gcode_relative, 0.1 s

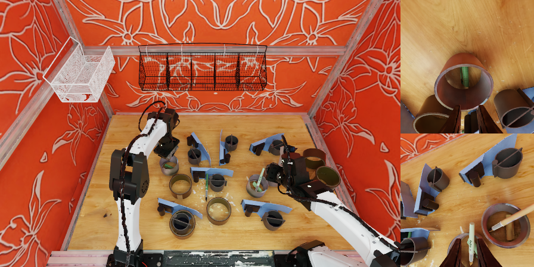R 317 -216 139, 73 15 -67, -11 -94 -32, 20. L 403 207 94, 3 0 -100, 85 -53 3, 22. Camera -126 68 894, 64 0 -77, 0 -100 0

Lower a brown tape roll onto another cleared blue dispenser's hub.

T1 G91 G1 X-1.0 Y-5.8 Z2.4 A0.5 B0.4 C-2.5 S19.9
T2 G91 G1 X2.5 Y-11.6 Z1.3 A0.1 B-1.8 C-2.7 S21.7
